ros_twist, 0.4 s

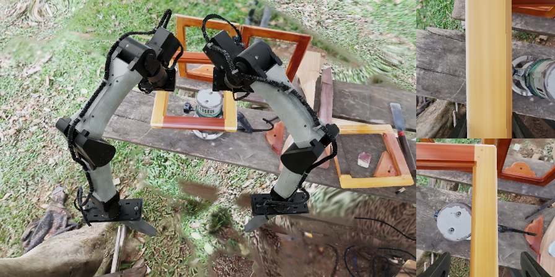R 307 -127 334, 59 -6 -81, -8 -100 1, 73. L 344 95 285, 44 -3 -90, -8 -100 -1, 41. Camera -187 -27 898, 47 -3 -88, -4 -100 1

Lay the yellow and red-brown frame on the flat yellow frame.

right_twist: {linear: {x: 0.030, y: 0.003, z: -0.095}, angular: {x: 0.00, y: 0.16, z: 0.00}}
right_gripper: {position: 0.072}
left_twist: {linear: {x: 0.000, y: -0.001, z: 0.001}, angular: {x: 0.00, y: 0.00, z: 0.00}}
left_gripper: {position: 0.000}
